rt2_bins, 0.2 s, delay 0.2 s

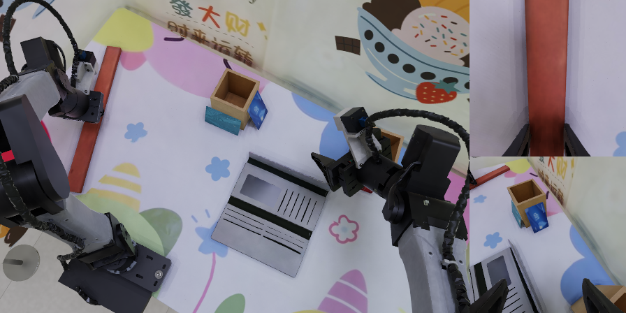R 344 -58 164, 38 72 -59, 88 -48 -2, 76. L 246 455 23, 26 10 -96, 30 -95 -2, 35. Camera 55 1 811, 28 14 -95, 44 -90 0

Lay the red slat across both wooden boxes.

0 121 110 131 121 134 118 46 127 128 140 127 128 128 195
